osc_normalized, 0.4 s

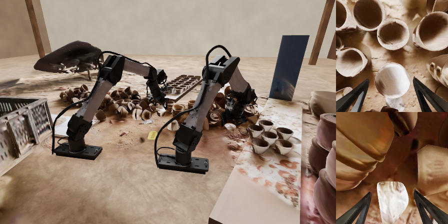R 392 -456 16, 41 16 -90, 31 -95 -2, 85. L 475 -33 67, 32 -19 -93, -52 -85 -1, 87. Camera -603 -283 489, 91 17 -39, 18 -98 0

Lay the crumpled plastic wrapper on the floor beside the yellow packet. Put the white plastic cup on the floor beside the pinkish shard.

[0.000, 0.001, 0.001, -0.001, -0.004, -0.002, -0.83, 0.006, 0.003, -0.016, 0.018, -0.012, 0.003, -0.92]
